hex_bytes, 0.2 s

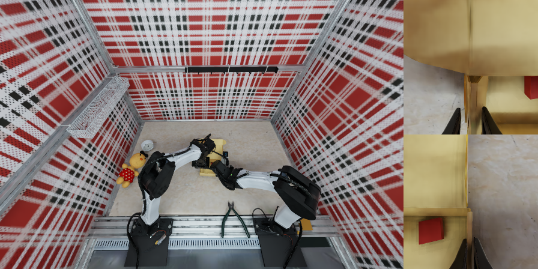R 132 759 360, 4 70 71, 100 -1 -5, 10. L -9 762 363, 1 99 12, 100 0 -7, 26. Camera 799, 0 77 64, 100 1 0

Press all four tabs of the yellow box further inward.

800800800800800800E8E7F98097FC8027F6800BBD
